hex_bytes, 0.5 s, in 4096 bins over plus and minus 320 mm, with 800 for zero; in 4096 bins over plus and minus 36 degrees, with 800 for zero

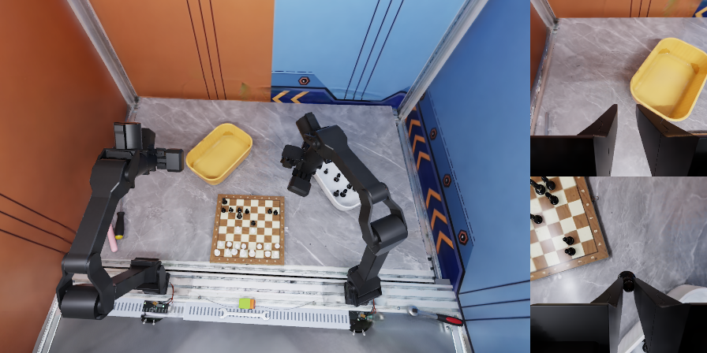R 117 799 433, -24 97 8, 33 0 94, 8. L -303 704 447, 3 75 67, 100 0 -5, 17. Camera 940, 1 88 47, 100 -1 0

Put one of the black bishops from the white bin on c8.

AE96419148E77F642EF7C800800800800800800CC2
